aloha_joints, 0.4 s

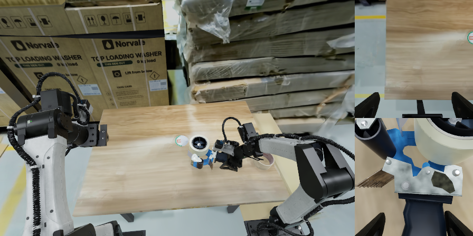R joints 8 95 47 -26 -31 -58, 296 -168 34, 15 54 -82, 95 -32 -4, 76. L joints 12 76 98 -84 6 11, 273 340 311, 47 -1 -88, -1 -100 1, 94. Camera -93 71 813, 65 -4 -76, -8 -100 -1
[0.213, 1.332, 1.706, -1.467, 0.113, 0.190, 1.00, 0.148, 1.663, 0.823, -0.453, -0.541, -1.006, 0.81]

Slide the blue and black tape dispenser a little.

[0.213, 1.332, 1.706, -1.467, 0.113, 0.190, 1.00, 0.154, 1.677, 0.813, -0.387, -0.521, -0.969, 0.81]
